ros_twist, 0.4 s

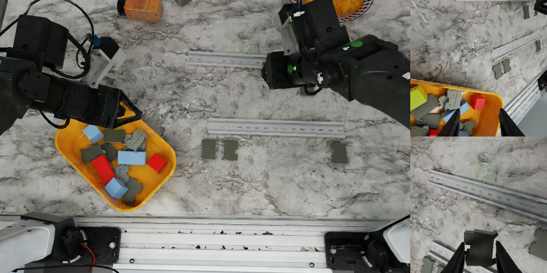R 346 -106 88, 40 35 -85, 23 -93 -27, 34. L 237 174 137, 13 -56 -82, -34 -80 50, 45. Camera 7 -6 712, 30 6 -95, 2 -100 -5

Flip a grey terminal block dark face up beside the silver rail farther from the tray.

right_twist: {linear: {x: 0.025, y: -0.044, z: -0.053}, angular: {x: -0.35, y: 0.35, z: -0.31}}
right_gripper: {position: 0.022}
left_twist: {linear: {x: -0.019, y: 0.047, z: -0.036}, angular: {x: 0.33, y: 0.02, z: -0.40}}
left_gripper: {position: 0.044}
